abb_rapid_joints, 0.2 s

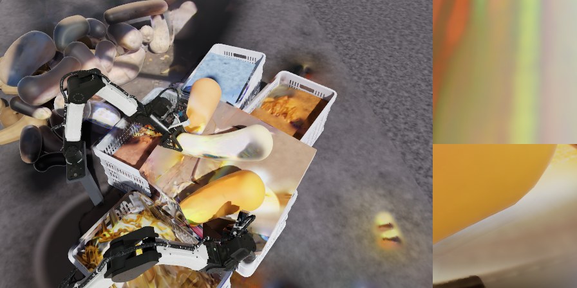R joints -3 132 86 6 -43 -32, 565 -220 49, 59 66 -47, 76 -65 4, 42. L joints 3 113 55 13 39 3, 455 226 38, 59 -60 -54, -45 -80 40, 91. Camera 328 -664 1098, 19 61 -77, 95 -30 0
T_ROB_R: MoveAbsJ [-2.7,131.7,85.7,6.2,-43.1,-31.9], vmax, fine, tool0;
T_ROB_R: g_MoveTo 42.4;
T_ROB_L: MoveAbsJ [2.9,112.6,55.1,13.0,38.8,3.5], vmax, fine, tool0;
T_ROB_L: g_MoveTo 91.2;

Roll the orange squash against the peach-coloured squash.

T_ROB_R: MoveAbsJ [-2.6,132.7,86.5,4.6,-44.5,-31.7], vmax, fine, tool0;
T_ROB_R: g_MoveTo 42.1;
T_ROB_L: g_MoveTo 50.0;
